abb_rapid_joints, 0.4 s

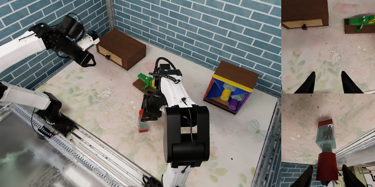R joints 37 96 73 -64 -28 96, 202 -58 132, -24 40 -88, -86 -51 0, 56. L joints -6 59 59 -58 2 3, 253 269 215, 52 -9 -85, -18 -98 0, 50. Camera -164 -296 817, 51 35 -78, 57 -82 0
T_ROB_R: MoveAbsJ [36.5,96.1,73.0,-64.0,-27.8,96.3], vmax, fine, tool0;
T_ROB_R: g_MoveTo 55.8;
T_ROB_L: MoveAbsJ [-6.1,58.8,59.1,-58.4,1.9,3.1], vmax, fine, tool0;
T_ROB_L: g_MoveTo 49.7;

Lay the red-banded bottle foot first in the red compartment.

T_ROB_R: MoveAbsJ [36.6,96.1,73.0,-63.9,-27.8,96.4], vmax, fine, tool0;
T_ROB_R: g_MoveTo 15.6;
T_ROB_L: g_MoveTo 49.9;
